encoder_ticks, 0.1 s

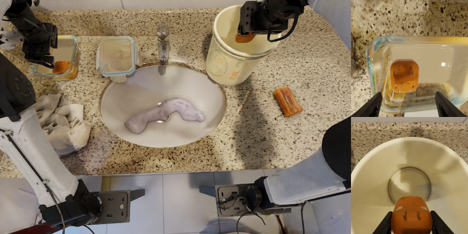R joints 0 102 95 -54 1 0, 446 -231 198, 49 -1 -87, 0 -100 1, 51. L joints 15 135 125 -73 -8 -76, 467 381 87, 8 17 -98, 100 2 9, 76. Camera 54 3 564, 35 -4 -94, -5 -100 2
2048,3211,3131,1437,2056,2046,51,2217,3588,3475,1217,1960,1182,76

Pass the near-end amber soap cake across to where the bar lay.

2044,3250,3071,1551,2048,2042,39,2216,3612,3460,1239,1956,1198,75
